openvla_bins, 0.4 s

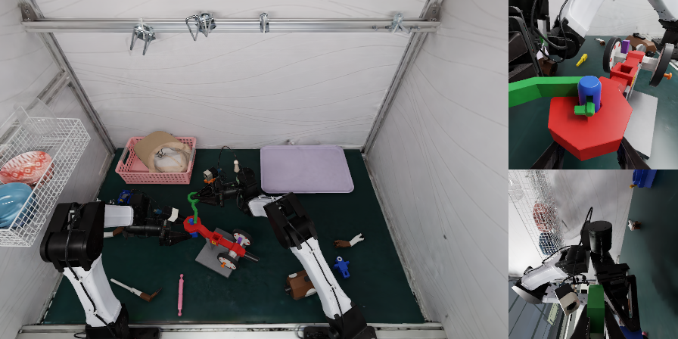R -198 97 935, -96 18 -23, -6 66 75, 12. L -219 201 908, 97 10 22, 7 76 -65, 48. Camera 900, 0 -65 -76

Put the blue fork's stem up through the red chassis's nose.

127 127 128 128 128 129 0 128 128 128 128 128 128 25
